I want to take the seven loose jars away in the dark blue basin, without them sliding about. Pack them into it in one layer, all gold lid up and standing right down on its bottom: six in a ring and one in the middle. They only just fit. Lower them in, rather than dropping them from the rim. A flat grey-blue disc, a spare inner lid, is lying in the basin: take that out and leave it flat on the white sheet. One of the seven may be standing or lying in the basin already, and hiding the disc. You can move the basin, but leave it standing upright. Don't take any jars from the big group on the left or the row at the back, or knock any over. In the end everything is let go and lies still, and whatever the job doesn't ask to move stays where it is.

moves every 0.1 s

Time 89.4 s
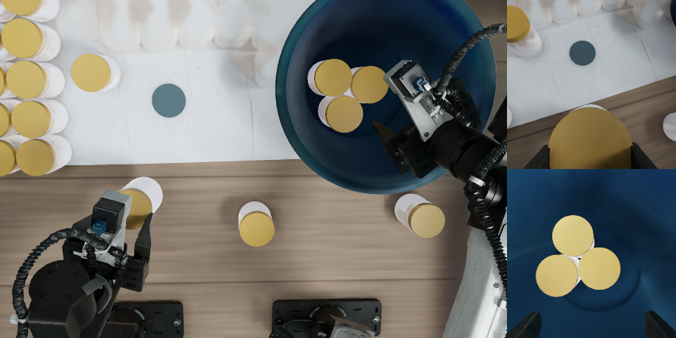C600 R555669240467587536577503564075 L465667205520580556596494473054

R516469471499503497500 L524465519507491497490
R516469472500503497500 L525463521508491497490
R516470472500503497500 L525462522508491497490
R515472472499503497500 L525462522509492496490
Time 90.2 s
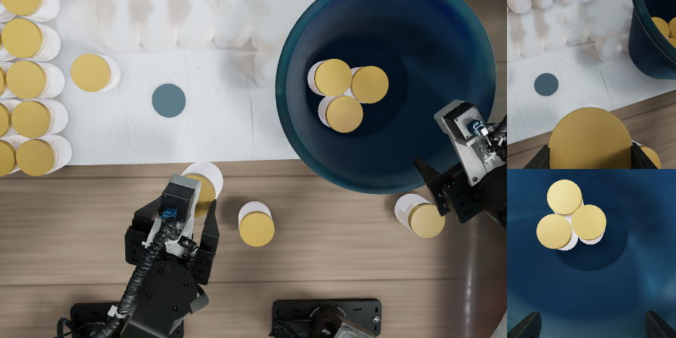C600 R567660228472589537582501558075 L487655213524577559596490474054

R512482472500502498500 L529460524510492495490
R511483473500502498500 L529461524510493495490
R510487474499502498500 L531462523510493495490
R508491475498502499500 L531463523510493495490
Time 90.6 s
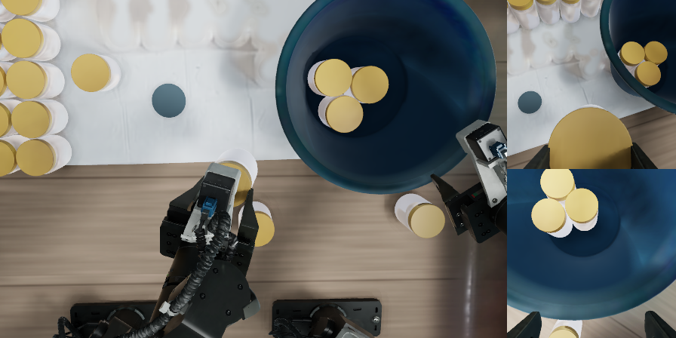C600 R573658223475589538584499555075 L499648218526575561596488474054

R507494476498502499500 L530464522510493495490
R506496477 L531466522509494495490
R504498477498502500500 L532467523509494496490
R503499479 L532469522509494496490
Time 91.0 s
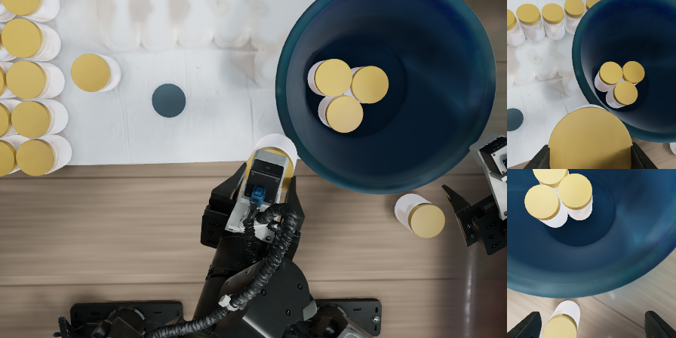C600 R577659219477589539585499552075 L512643223528572564596486474054

R501499481 L534474522509494496490
R501497483499501499500 L534478521508494496490
R500497485 L533480521508494496490
R500496486 L533489521507494497490
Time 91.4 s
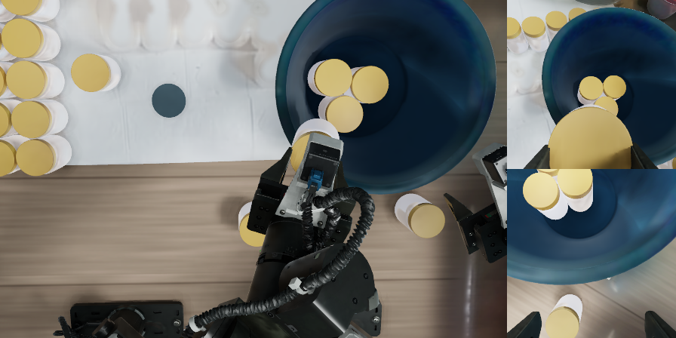C600 R578661216477590538586500551075 L524642227528571565595486474054

R501496488500501499500 L532498519506493498490
R501496488 L530502519506493498490
R501495489 L526508518505494498490
R500494490 L522511518505494498490
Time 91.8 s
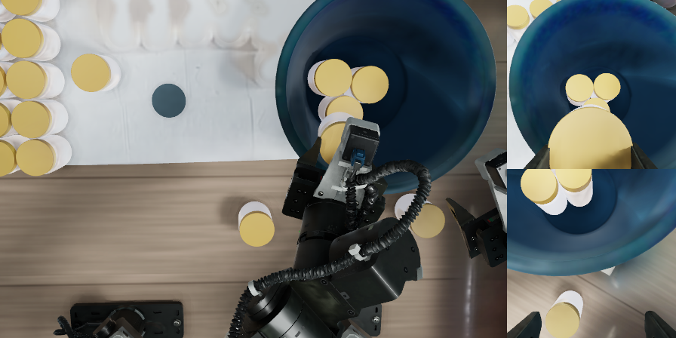C600 R580662214477590537586501551075 L533651229525575562596489475054

R499494491500501499500 L520510518506494498490
R498495491 L517509518507494498490
R498495491 L514508517507495498490
R499494491 L511505516506495498490
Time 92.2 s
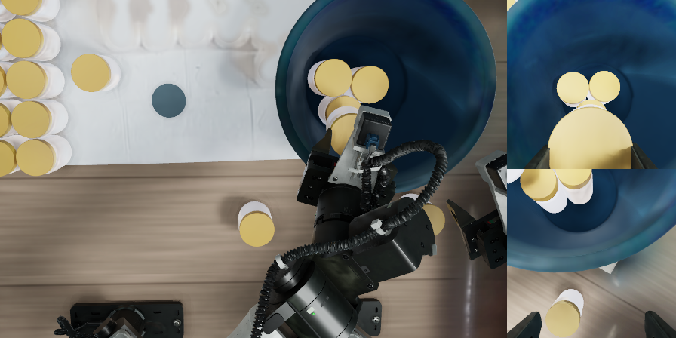C600 R580662214477590537586501550075 L537658231523576561597490476054

R499493492 L508505515506495499490
R498493493 L506505513506495499490
R498493493 L504502514506495499490
R498493493 L503500514506495498490
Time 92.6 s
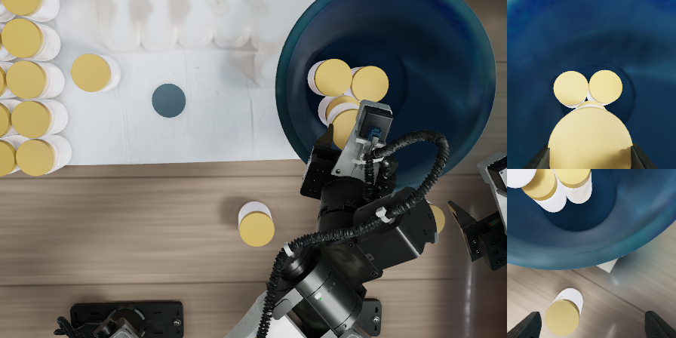C600 R580662213478590538587500550075 L538662232522577560597491477054

R498494494 L503501515506495499490
R498496496 L502502515506495499490
R498499497 L502503515506495499490
R498501497 L501501515506495499490
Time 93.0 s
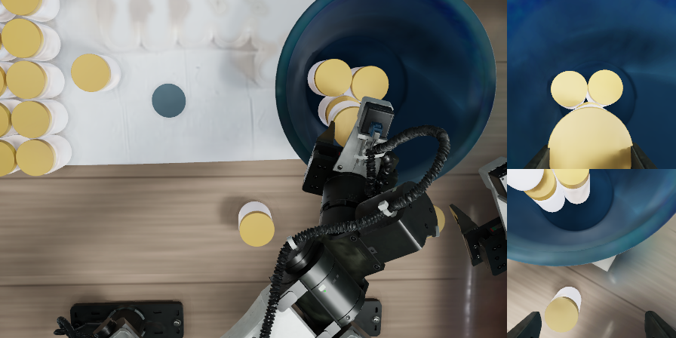C600 R580660212479590539587498550075 L539664233521577560597491477054

R498501498 L501498514506495499490
R498501498 L501496513506496499490
L500495513506496499490
L500493512507496498490
